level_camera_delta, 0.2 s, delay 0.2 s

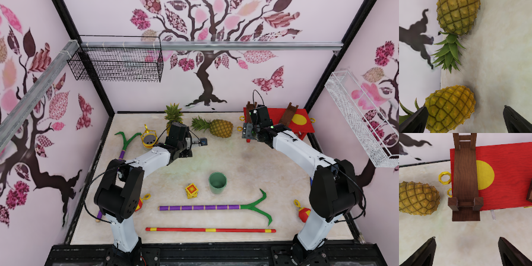R 254 708 593, 9 71 69, 99 -1 -12, 76. L -53 767 587, 26 63 73, 11 73 -67, 92. Camera 880, 0 77 63, 100 0 0

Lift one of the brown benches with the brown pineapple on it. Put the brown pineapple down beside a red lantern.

R499496505502500501499 L538499541503527521500
